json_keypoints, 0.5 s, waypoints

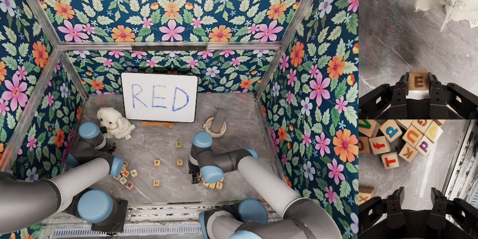R 183 -80 95, -21 8 -97, -95 -26 18, 46. L 291 380 65, 6 3 -100, 34 -94 0, 28. Camera -152 -16 1115, 55 1 -84, 5 -100 2
{"right": {"points": [208.0, -88.9, 212.4, 214.0, -71.2, 89.3, 151.6, -88.5, 101.4]}, "left": {"points": [283.7, 377.1, 184.2, 299.2, 357.8, 64.4, 282.8, 402.6, 64.6]}}

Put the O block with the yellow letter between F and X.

{"right": {"points": [170.9, -190.1, 194.4, 150.5, -147.4, 79.3, 118.7, -204.9, 82.4]}, "left": {"points": [284.0, 377.5, 198.1, 295.5, 370.8, 78.4, 288.4, 389.6, 78.4]}}
